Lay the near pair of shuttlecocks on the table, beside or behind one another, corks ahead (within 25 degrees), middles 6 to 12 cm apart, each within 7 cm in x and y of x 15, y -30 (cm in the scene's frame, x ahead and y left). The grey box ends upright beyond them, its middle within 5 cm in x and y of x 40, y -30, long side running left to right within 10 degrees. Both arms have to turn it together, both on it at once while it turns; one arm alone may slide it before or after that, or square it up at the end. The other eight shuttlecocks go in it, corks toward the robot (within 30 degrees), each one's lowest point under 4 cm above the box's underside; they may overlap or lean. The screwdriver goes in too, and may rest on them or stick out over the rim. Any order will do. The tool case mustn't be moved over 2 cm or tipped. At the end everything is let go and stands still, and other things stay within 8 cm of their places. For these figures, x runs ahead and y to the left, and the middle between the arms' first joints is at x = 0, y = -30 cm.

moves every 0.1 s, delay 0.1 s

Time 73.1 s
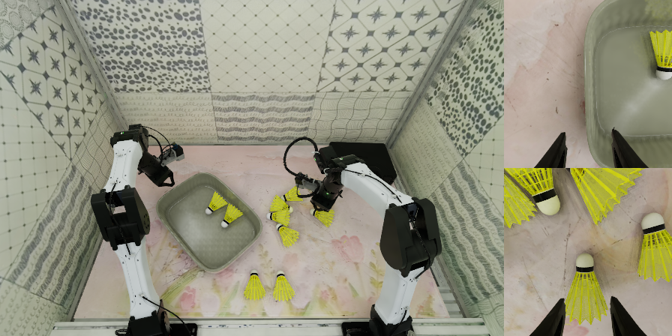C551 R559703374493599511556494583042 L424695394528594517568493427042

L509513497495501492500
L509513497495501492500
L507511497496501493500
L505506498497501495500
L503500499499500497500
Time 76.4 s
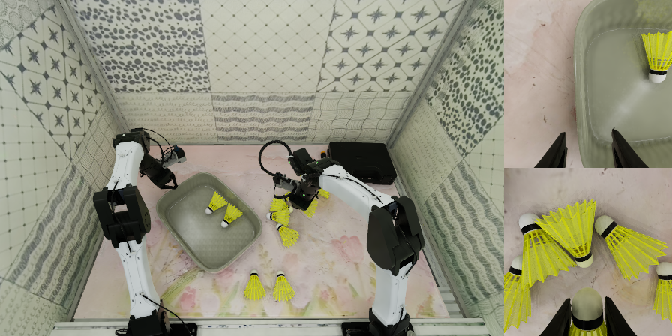C551 R536698376487597518555492583031 L427698394535593512566484427042

R507500487495503497490
R509503491496502497490
R506502495498501498490
R505501496
R505501496
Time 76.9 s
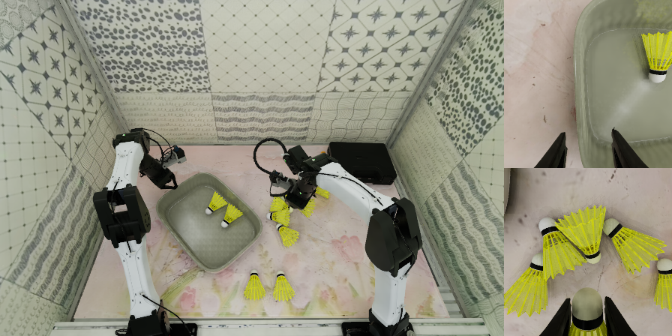C551 R536697373489598515555494583031 L427698394535593512566484427042

R504501497
R504501497
R504501497
R504501497
R504501497
R504501497
R503500498
R503499499
R502498500
R502498500
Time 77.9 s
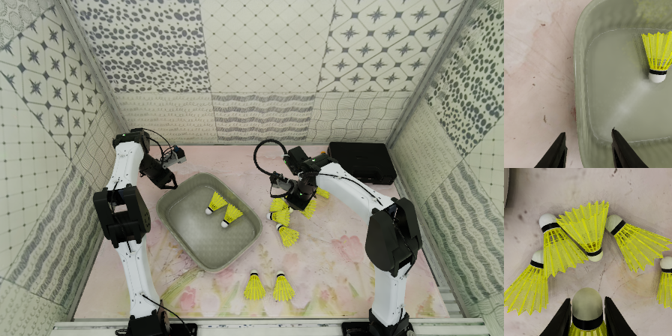C551 R537698372490599513555494583031 L427698394535593512566484427042

R502498500
R502498500
R502498500
R502498500
R502498500
R502498500
R502498500
R501498501
R501497501
R501497501
R488497496500493500490
R475498490500485499490
R466497487500478499490
R460498487501473498490
R463501488500472498490
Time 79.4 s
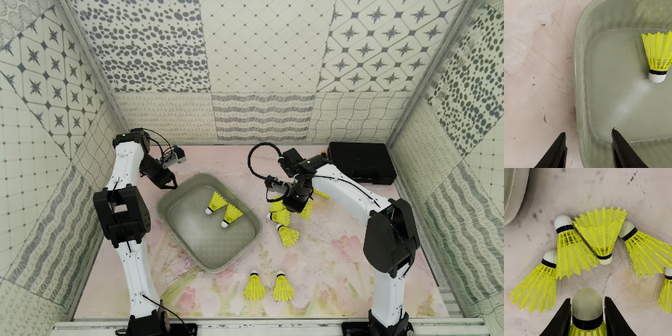C551 R530697369490599512543493590031 L427698394535593512566484427042

R467503489499472498490
R470503490499471498490
R469502489499470499490
R469501488499470500490
R468501486499470500490
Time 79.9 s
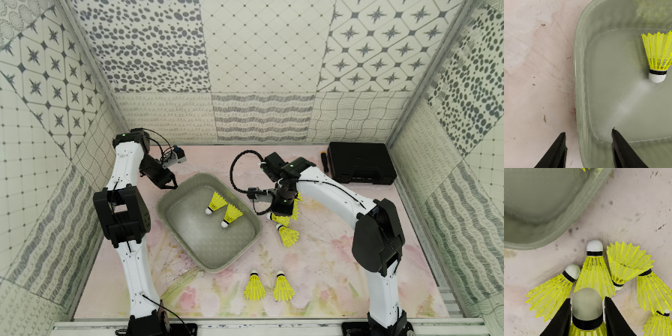C551 R519698365489599509512492599031 L427698394535593512566484427042

R468502486499470500490
R468503486498469500490
R468503486498469501490
R469503485498469501490
R469504483498469501490
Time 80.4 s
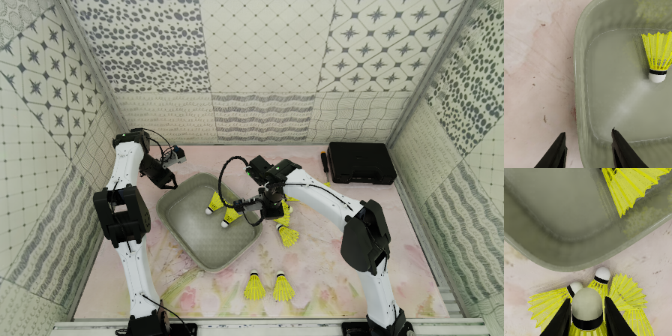C551 R509698362488599506478491597031 L427698394535593512566484427042

R467504483498469501490
R466507482498469501490
R466509482498469501490
R466514481498469501490
R465518481499469502490
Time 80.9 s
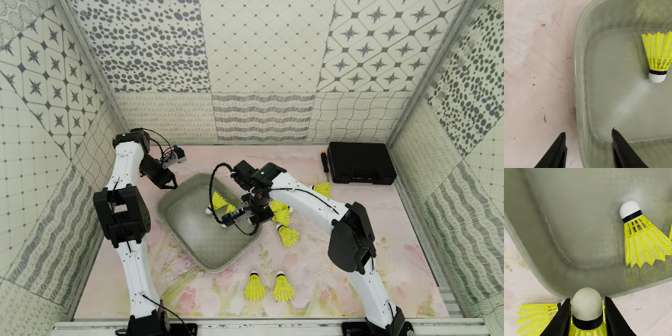C551 R497699358486599503447490584031 L427698394535593512566484427042

R468528483498474502490
R471537487498479502490
R477531492499486503490
R482532495499491503490
R485536495498494502493
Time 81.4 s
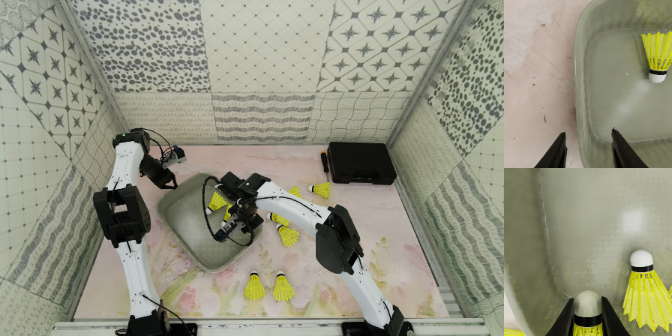C551 R490707354486599500430490571025 L427698394535593512566484427042

R487539494497495501493
R488543493496495501493
R491544492494496500490
R493545491493496499490
R494544489492496499517
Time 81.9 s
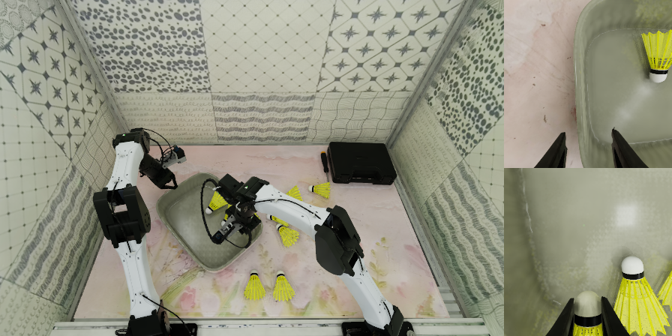C551 R487708356483598505430484569025 L427698394535593512566485427042

R496544488491496498517
R498541488491496497511
R499522491494497498500
R498516492495498499500
R498516493495498499500
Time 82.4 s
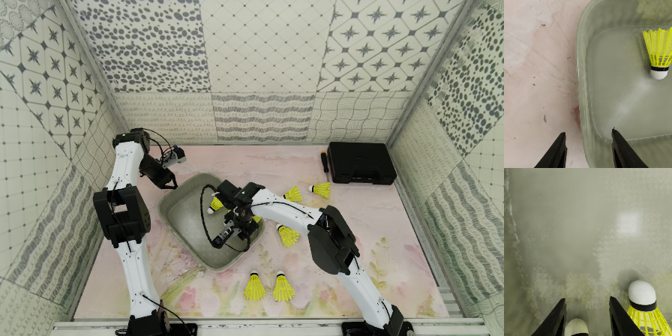C551 R486715354484599502428487568040 L427698394535593512566485427042

R502496493495498499500
R506477493495499499500
R513459496494506499500
R519447500494514499500
R531453505493520498500
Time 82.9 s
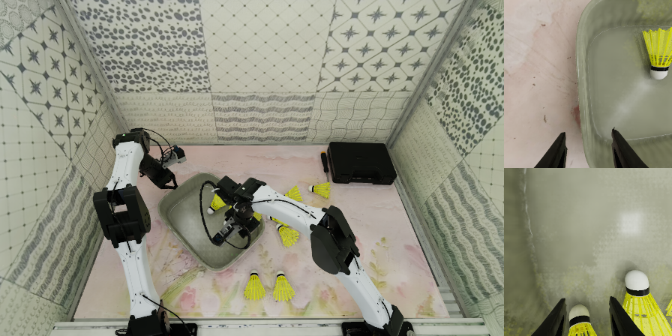C551 R488707355485599500431490572040 L427698394535593512566485427042

R539461507493523498500
R533473504494518498500
R535481506494520498500
R537487509495522497500
R542491512495525497500
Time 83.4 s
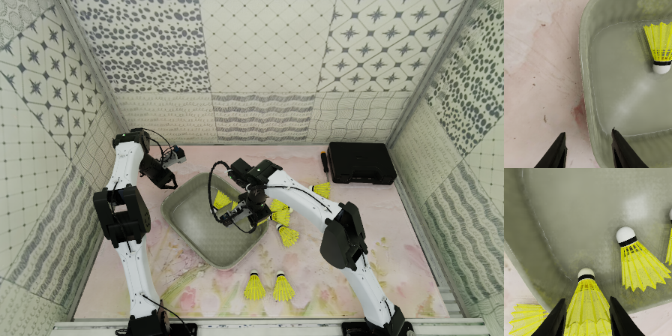C551 R499699360487599499451494587040 L427698394535593512566485427042

R547494515495527496500
R548495516495527496500
R546496516496527496500
R545496515496527496500
R545495515497527496500
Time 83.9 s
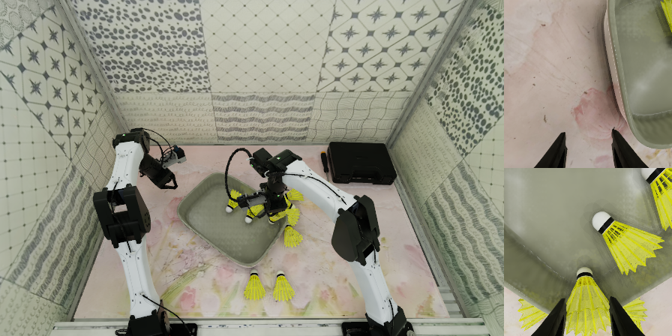C551 R516699368490599498483500599040 L427698394535593512566485427042

R545495516497526496500
R542495515498524496500
R534495513499519497500
R527498510500515498500
R519501506500511499500
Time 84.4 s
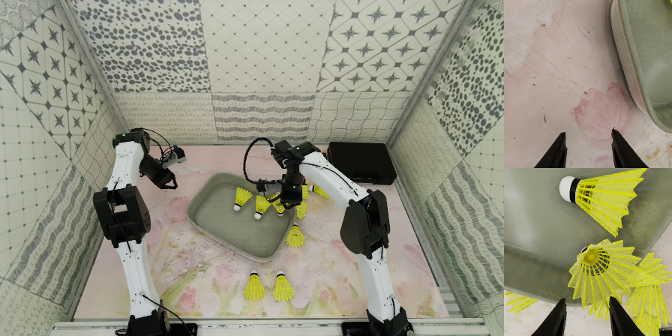C551 R532700376494600497513503599040 L427698394535593512566485427042

R514503504500509499500
R510500506502507500500
R508498508503506501500
R507498507502505501500
R507497507502505501500
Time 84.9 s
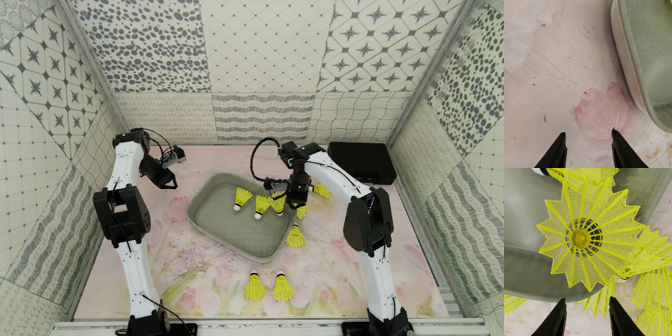C551 R537703377496600496522505597040 L427698394535593512566485427042

R507498506502504501500
R506499506502504501500
R505499504502503501500
R502496504502502501500
R501495503
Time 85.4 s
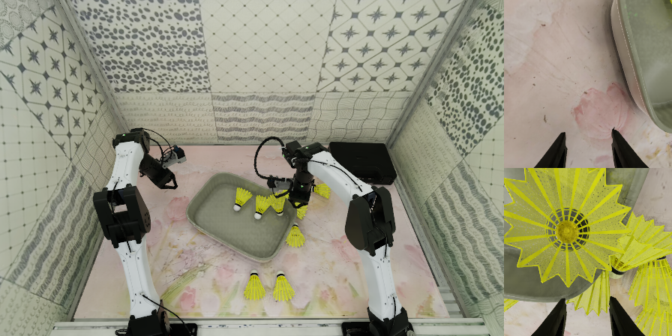C551 R540704378496600496526505596040 L427698394535593512566485427042

R500494503
R499494502
R499494502
R500494502
R500494502
R500494502
R500494502
R500494502
R500494502
R500494502
R500494502
R500494502
R500494502
R499494501
R499494501
R499494501
R499496501
R499497501
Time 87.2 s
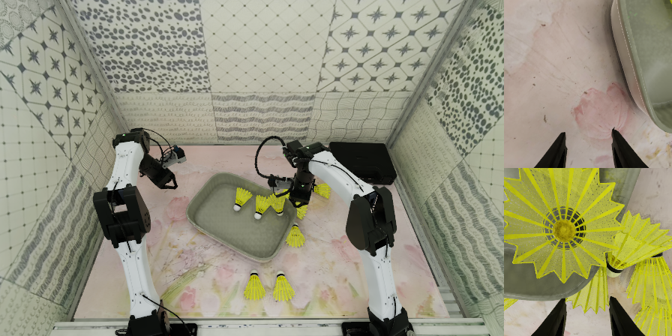C551 R540704378496600497527504596040 L427698394535593512566485427042

R499497501
R499497501
R499497501
R499497501
R499497501
R498488497504503502523 L514498499497496501500
R496479494507507504523 L529496497495492502500
R497481493506507504512 L528495496495492502500
R495484494508510506520 L536496494492489503500
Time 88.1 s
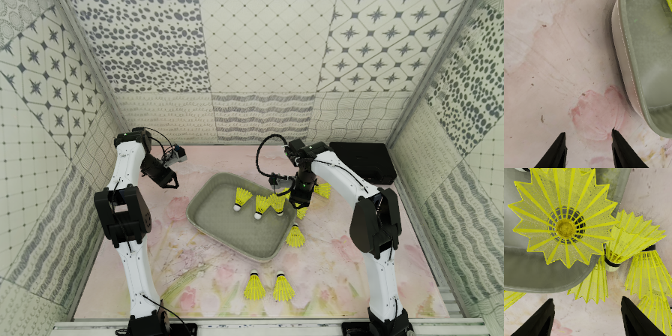C551 R540697377493600503531499595062 L432696393535593512570483431042

R494493496509514508520 L537499494490485505500
R495502495506512506511 L525505494490486505500
R490499500508512508509 L528510494490486506500
R486497503510513510508 L529512494490485506500
R487499501509511509500 L526513495491486506500
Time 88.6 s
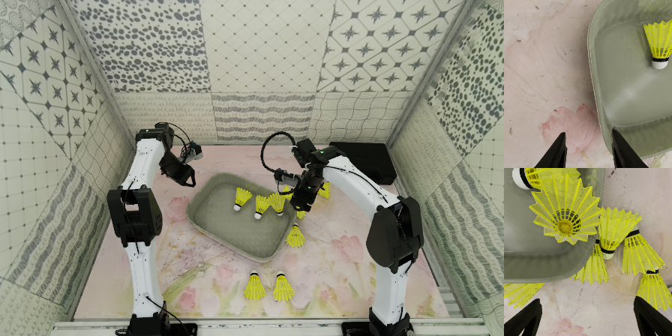C551 R541694375487598515546492589090 L445695392531595508579479443042

R484497501511513511500 L517512496494490505500
R481497503512515514500 L506511498496493504500
R479499503513517516500 L499511499497495504500
R477499506514518517500 L496508501499497504500
R475500509515518519500 L496508501499498504500
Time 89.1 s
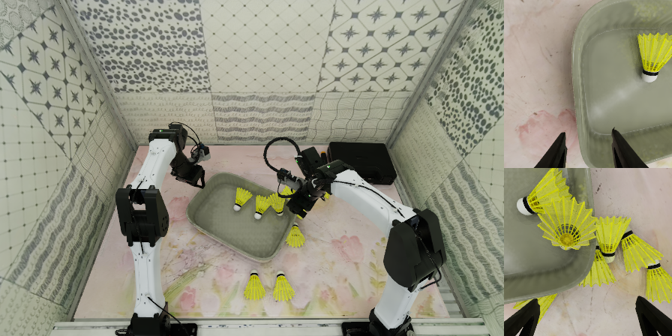C551 R538693372479593530562489578090 L451696391529596506584478450042

R475501511515518520500 L497508501499499503500
R476501512515518520500 L497508501499500503500
R477499513515517520500 L497508501499500503500
R480497514513513517500 L497508501499500503500
R482496513511511515500 L497508501499500503500
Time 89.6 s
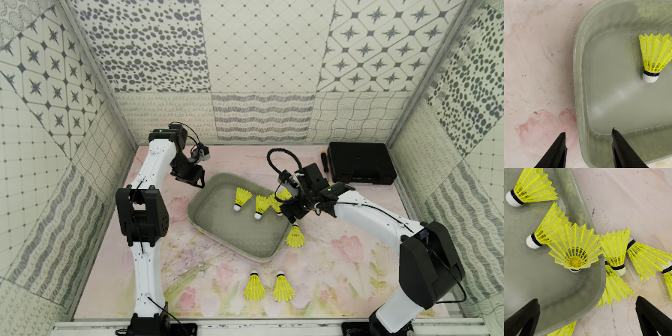C551 R532695371468583547577494563090 L451696391528596506584478450042

R482495513510510513500 L497508501499500503500
R483498509509509513500 L497508501499500503500
R483499507509508512500 L498507501
R486499507508507510500 L499507501
R489497508507505508500 L500507500
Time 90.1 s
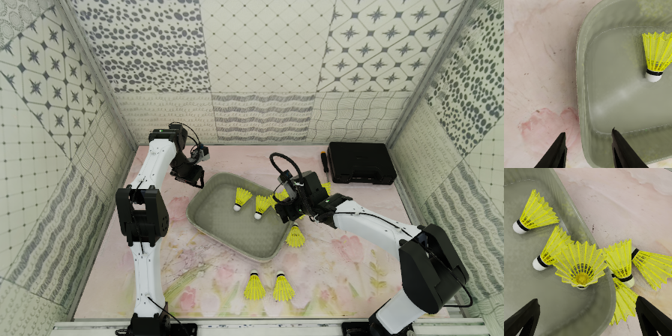C551 R528696373464575556584499555090 L450696391527596506584480451042

R491495507506503505500 L500506501
R494497505504502504500 L500506501
R495499503503501502500 L501506500
R495500502503501502500 L501506500
R495501502 L501506500
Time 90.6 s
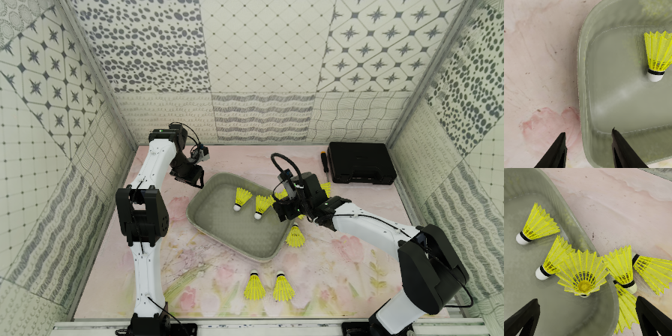C551 R527694374463572559585501553090 L450696391526596506585480451042

R495501502 L501506500
R495501502 L501506500
R495501502 L501506500
R495501501 L500506500
R495501501 L500505500
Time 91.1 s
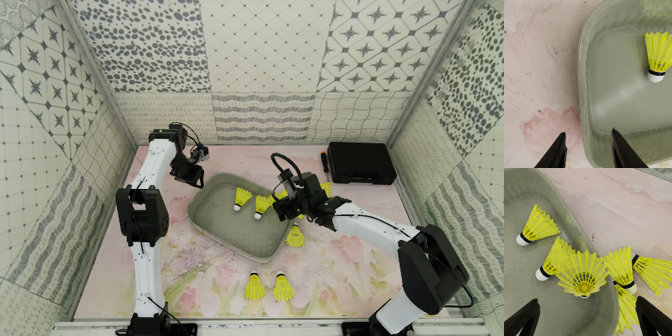C551 R527694374463572559585501553090 L450697391526596506585480451042

R495501501 L500504500
R495501501 L500504500
R495501501 L500504500
R496501501 L500504500
R498501502 L500504500
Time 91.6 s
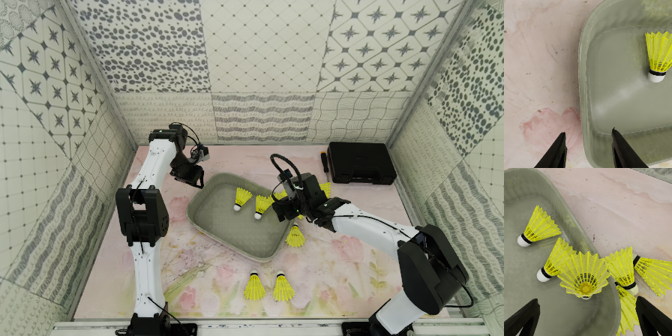C551 R526694374462570560585501553090 L450697391526596506585480451042

R499501502 L500504500
R500502501 L500504500
R500503500 L500504500
R500503500 L500504500
R500504499 L500503500
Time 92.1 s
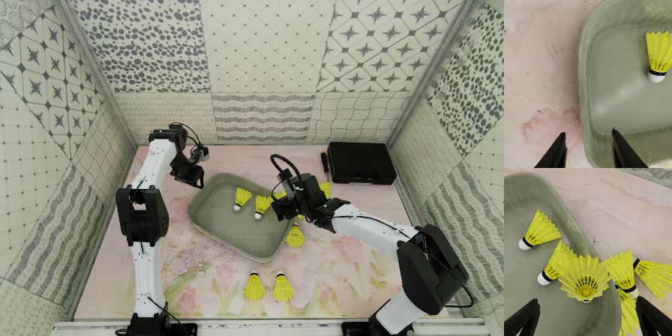C551 R526694375462569561585501552090 L450697391526596506585480451042

R500504499
R500504499
R500503499
R500503499
R495514508500498500494 L502514502
R489524516501497500494 L503529503
R489525515 L503528503
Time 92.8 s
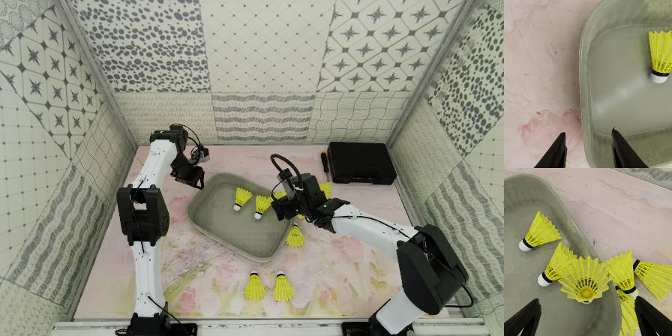C551 R525695377461568562585501552085 L450701391526596504585479451042

R490527516 L505526505
R489520518 L507523508504500500500
R488516520 L508523506503500500500
R488514519 L509521504
R490510516 L508514506503500500500
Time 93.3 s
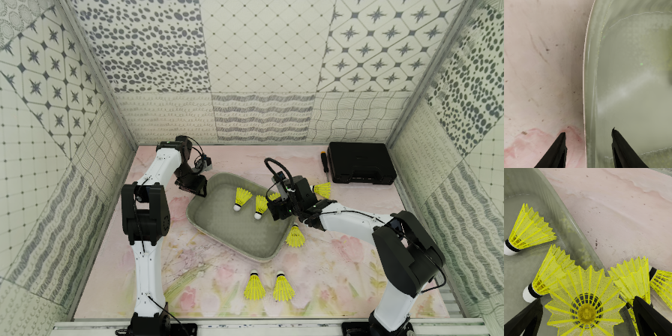C551 R522705381462570561585500553084 L451711391526597504585479452042

R491507515 L506512505
R493505511501498501477 L504509503501500500460
R494505508500498500477 L503507501501500500460
R496504506500498500488 L503505500500500500480
R496505504 L503504499500500500493
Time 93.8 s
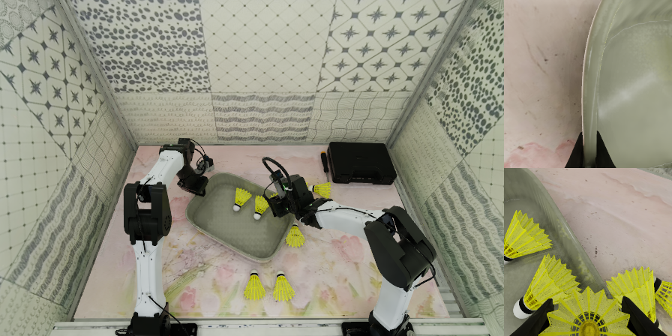C551 R521705384462568563585500552063 L452714393526597506585480452008

R497505504 L503504499500500500493
R497506504 L503504499500500500493
R496493504 L503504499
R496481504 L503504498
R495467503 L496504499
R495457501 L490505499
R497462498 L489505500
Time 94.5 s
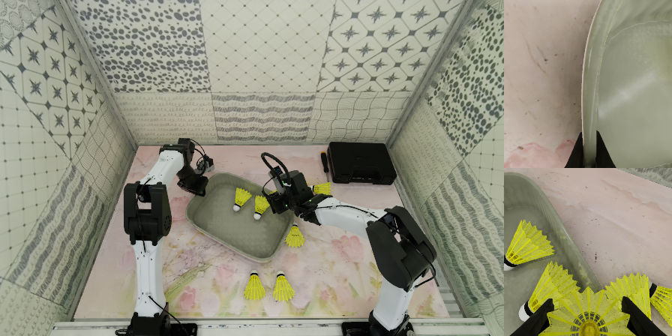C551 R520698385462568563585500552063 L452714393526597506585480452008

R489465492498497499500 L479505501
R483474486497497498500 L468505501
R481480485496498498500 L463505502
R489487489497499499500 L463505501
R500492495 L470506500
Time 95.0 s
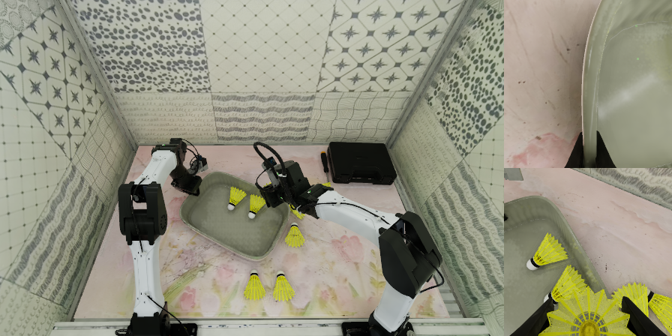C551 R512687382458568561583501556063 L443713393526596507586480453008

R505495499 L476506498499504501493
R504494501 L479506498499504501493
R504493502 L481506498499503501493
R503493502 L482506497499503501493
R503492502 L485506497
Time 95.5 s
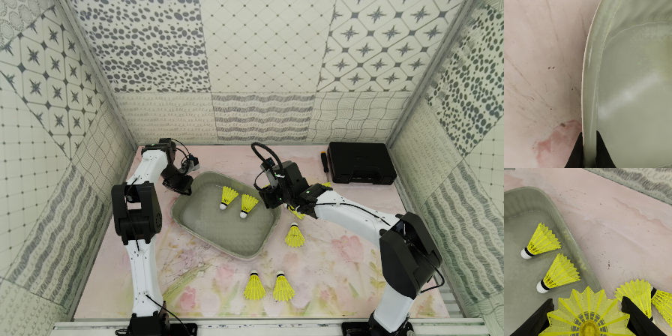C551 R513688381459569560583501555063 L438713394527596507586480452008

R502492502 L485506497
R503492502 L484506497
R503492502 L483506497
R503492502 L485506498
R503492502 L488506498
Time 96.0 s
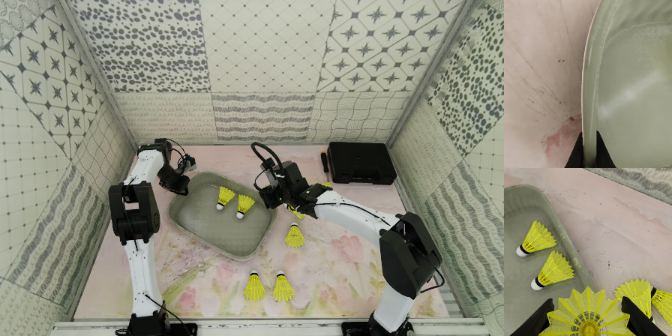C551 R513688381459569560583501555063 L435713394527596507585480452008

R503492502 L491506497
R502492502 L492506497
R500493502 L492506497
R500496502 L492506497
L492506497
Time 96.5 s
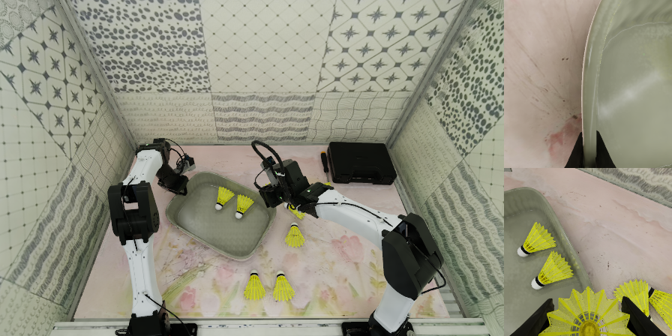C551 R513686381459568560583501555063 L434713394527596507585480452008

R501502501 L492506497
R501502501 L492506497
L492506497
L493506497
L494506498
L496506498
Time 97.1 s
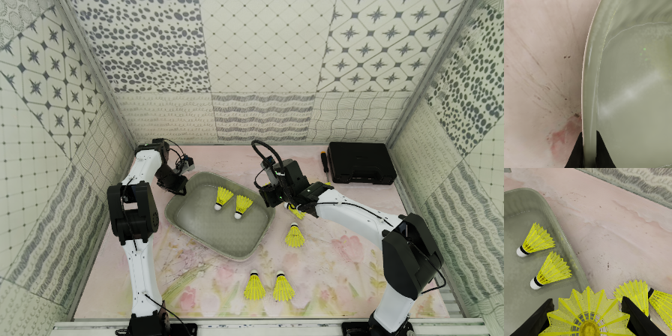C551 R513686381459569560583501555063 L433713394527596507585480451008

L496506498
L497506498
L497506498
L496506498
L496506498
L496506498
L497506498
L497506498
R494502491494505501494 L497505498
R488503482488509503494 L497505498
R484505476482513504495 L497505498
R482510472479514505505 L497505498
R486518471476516503500 L497505498
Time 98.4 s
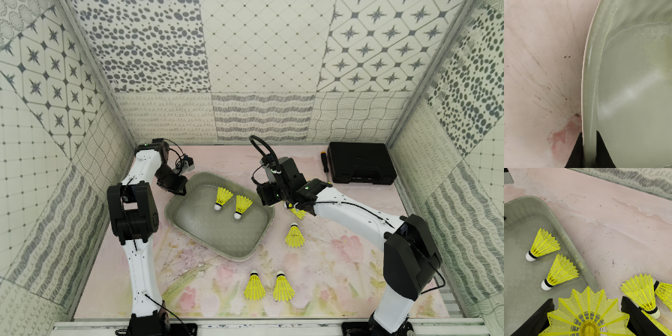C551 R509682378460571558588511546062 L433714394527596507585480451008

R491524472474518501500 L497505498
R492524472474519500500 L497505498
R493522472474520500500 L497505498
R494522471475520499500 L497505498
R494522470475520498500 L497505498
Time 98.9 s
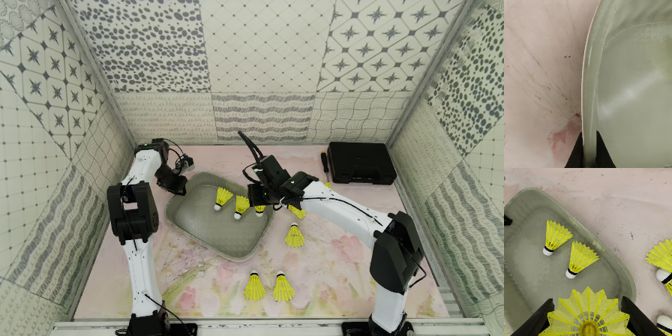C551 R503683371467582546594526522062 L433714394527596507584480450008

R494522470475520497500 L498505498
R494523469476520496500 L498505498
R494523468476521496500 L498505498
R494524466476521495500 L498505498
R493525465476521495500 L498505498
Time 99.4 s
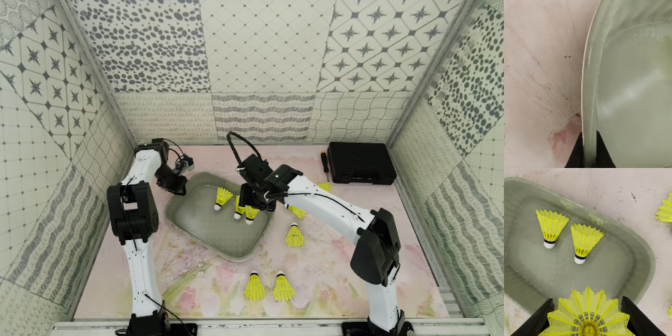C551 R498685365475591534595529491062 L433714394527596507584480450008

R494526465476520494500 L498505498
R498524469480515494500 L498505498
R500525473484512494500 L498505498
R502525476487508493500 L498505498
R500524480489506494500 L498505498
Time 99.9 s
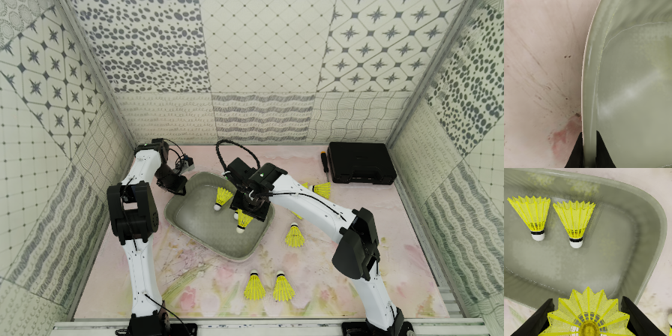C551 R495689358482596522592525468062 L433714394527596507584480450008

R498523482490504495500 L498505498
R498523483491504495500 L498505498
R497521483491503495500 L498505498
R497520483491503495500 L498505498
R498519484492502495500 L498505498
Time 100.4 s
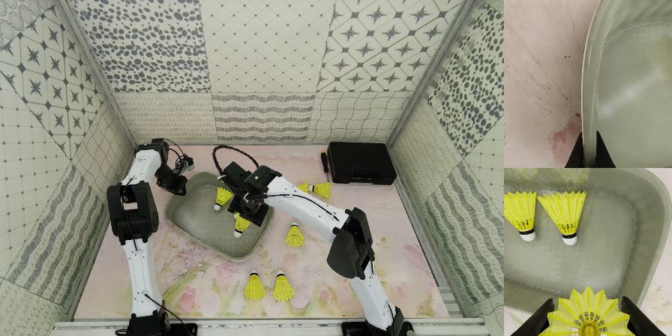C551 R493693357484597519589523461062 L433714394527596507584480450008

R500518485493501495500 L498505498
R502516486494500495500 L498505498
R502514486494499495500 L498505498
R502514487494499495500 L498505498
R502514487494498495500 L498505498
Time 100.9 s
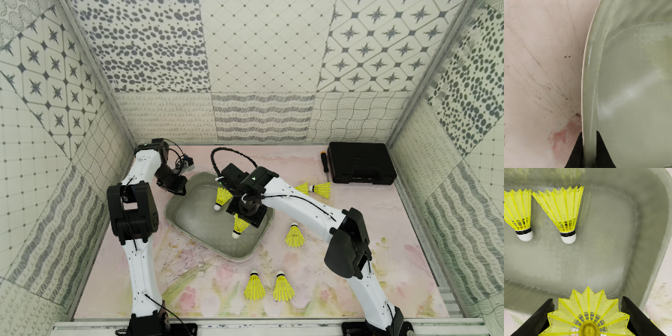C551 R493693356484597518588522459062 L433714394527596507584480450008

R502514487494498495500 L498505498
R502515487494498495500 L498505498
R502515487494498495500 L498505498
R502515487495498495500 L498505498
R502515487495498495500 L498505498
R502515487495498495500 L498505498
R503515487494498495500 L498505498
R503515487494498495500 L498505498
R503514488495498495500 L498505498
R503513490495499495500 L498505498
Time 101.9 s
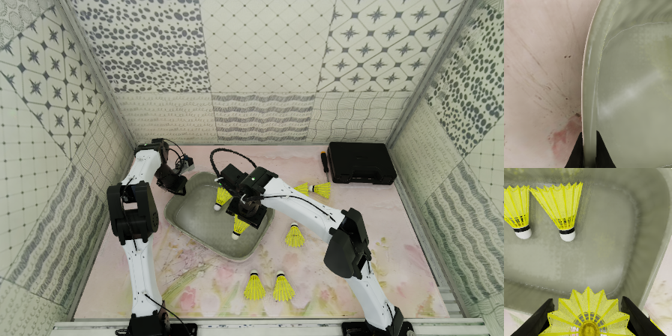C551 R493694355485597517589521459062 L433714394527596507584480450008

R503513490496499496500 L498505498
R503512491496499496500 L498505498
R503511491496499496500 L498505498
R503510491496499496500 L498505498
R502510492496499496500 L498505498
R502510492496499496500 L498505498
R502510492496499497500 L498505498
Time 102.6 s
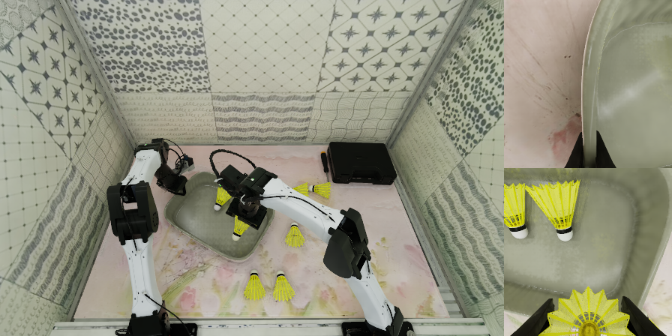C551 R493695355486598516589520459062 L433714394527596507584480450008

R502509492497499497500 L498505498
R502509492497499497500 L498505498
R502509492497499497500 L498505498
R502524492497499497500 L498505498
R502539492496499497500 L498505498
R501540493497499497500 L498505498
R496534499 L498505498
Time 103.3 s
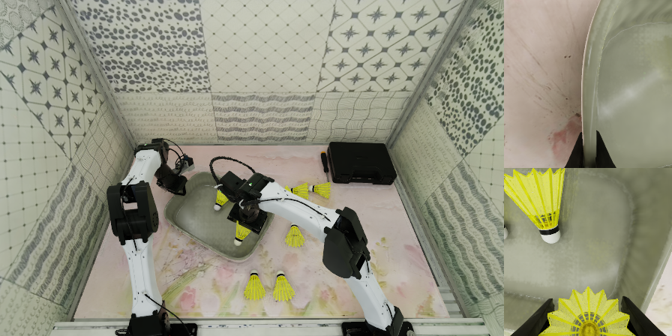C551 R495704353490599512590514458062 L433714394527596507584480450008

R491532503 L498505498
R492531503 L498505498
R494529502 L498505498
R496524501 L498505498
R498521499 L498505498
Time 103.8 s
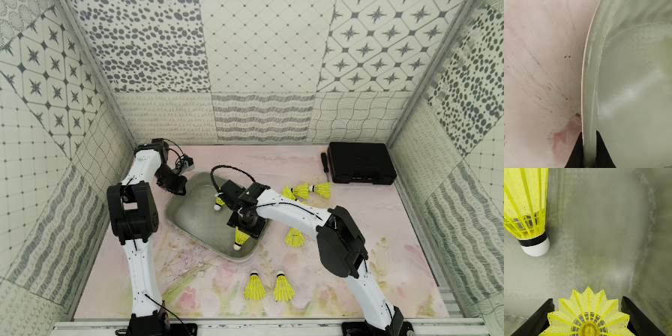C551 R493712354488598514589517459062 L433714394527596507584480450008

R499516498499499499518 L498505498498499501529
R500513497498499499518 L498505498498500501529
R501511497498499498512 L498504498498499501521
R502510496498499498500 L503495500
R503510496498499498500 L506488501
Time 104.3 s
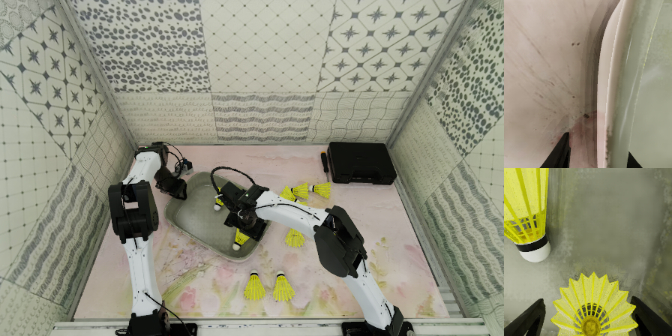C551 R492714355487598515589518459080 L430718393524597503585480451035

R503510496498499498500 L507487502503499498500
R505490493499499500500 L508469502503499497500
R507468490502499503500 L508452502504499497500
R512450491506493505500 L504436498508500495507
R514433493511486508500 L500429493511500493507
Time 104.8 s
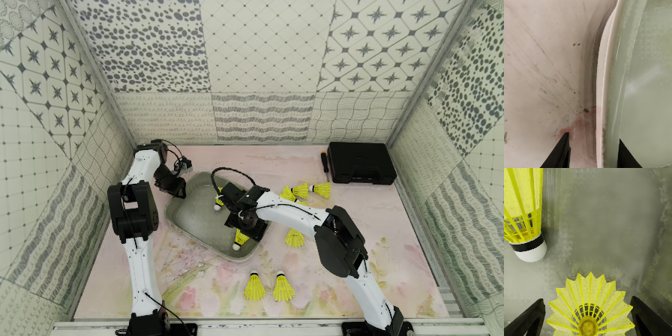C551 R494711354486598515589519459080 L430713394524597505585481450038

R521437503512480507500 L502441489509500493500
R529453512512478503500 L507451493508500493500
R528475515509481499500 L514465496506500494500
R533490520507479495494 L517475497504501494500
R533494520507476493494 L516477498504500495500
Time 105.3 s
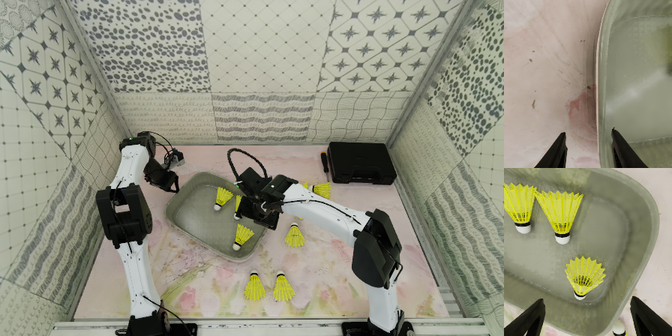C551 R503694357477594524594527481078 L426704392526596509585482450042

R526493515506479495500 L516477498504500495500
R529490517507478495491 L516477499504500495500
R530489519508475495491 L516477499504500495500
R522490514506479496495 L516477499504500495500
R526490517507478496490 L516477499504500495500
